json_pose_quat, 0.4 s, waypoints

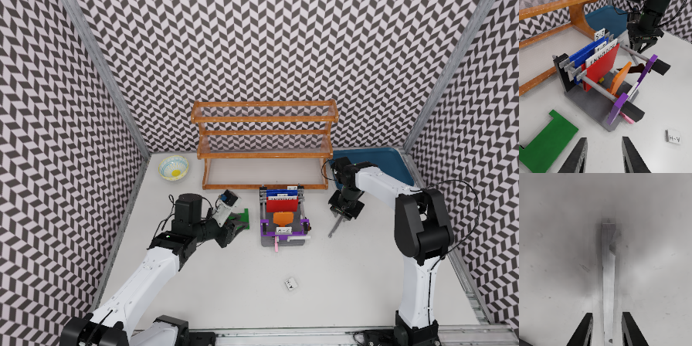R 383 -209 29, 0 0 -100, -62 -79 0, 28. L 291 132 172, 47 -72 -50, -79 -60 13, 33. Camera -104 64 875, 64 1 -77, -1 -100 -2
{"right": {"position": [0.383, -0.209, 0.029], "rotation": [0.001, 0.945, -0.327, -0.001], "gripper": 0.028}, "left": {"position": [0.291, 0.132, 0.172], "rotation": [0.269, 0.790, -0.355, 0.421], "gripper": 0.033}}

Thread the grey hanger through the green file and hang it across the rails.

{"right": {"position": [0.382, -0.210, 0.015], "rotation": [-0.002, 0.945, -0.326, -0.001], "gripper": 0.029}, "left": {"rotation": [0.269, 0.791, -0.356, 0.419], "gripper": 0.034}}
